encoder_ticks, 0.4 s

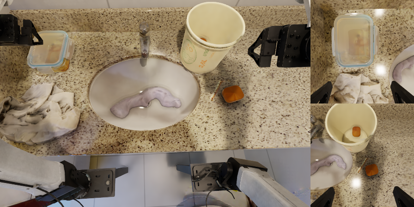R joints -12 66 85 -73 -6 -10, 265 -266 300, 58 -1 -81, -1 -100 1, 91. L joints 23 107 102 -65 10 23, 407 370 193, 39 -2 -92, -3 -100 1, 94. Camera 54 3 564, 35 -4 -94, -5 -100 2
1910,2802,3011,1212,1975,1935,91,2306,3262,3212,1307,2162,2306,94

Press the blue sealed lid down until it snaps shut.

done
